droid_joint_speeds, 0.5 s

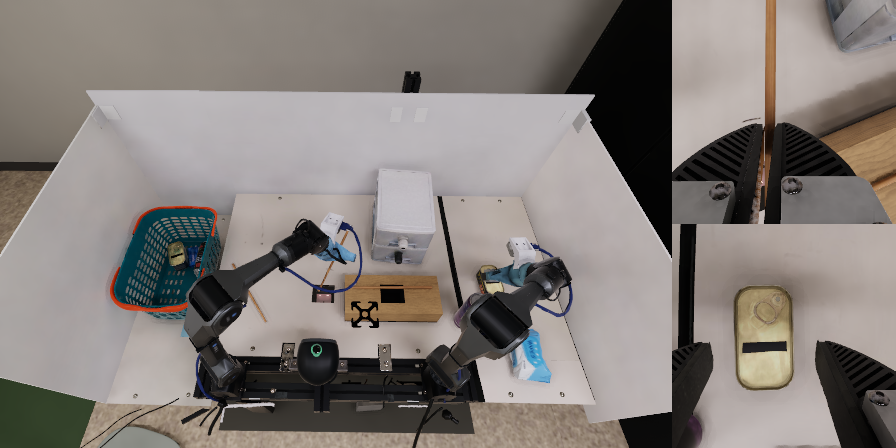R joints -54 87 -60 26 55 -68, 263 -492 248, 41 1 -91, 4 -100 0, 71. L joints -45 98 -79 5 53 -26, 314 2 267, 32 -22 -92, -37 -92 9, 6. Camera -193 -8 1178, 56 1 -83, 1 -100 0

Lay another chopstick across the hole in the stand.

[0.00, 0.00, 0.00, 0.00, 0.00, 0.00, 0.23, -0.24, 0.04, -0.10, -0.45, 0.11, 1.10, 1.00]
